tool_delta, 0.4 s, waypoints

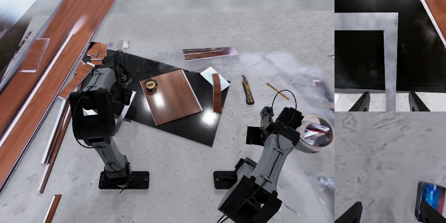R 351 783 316, 8 93 37, 99 -2 -17, 77. L -220 798 502, 4 99 12, 96 0 -29, 53. Camera 874, -2 87 49, 100 2 0

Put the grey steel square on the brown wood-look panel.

R466539499503495498501 L502500493499504501499
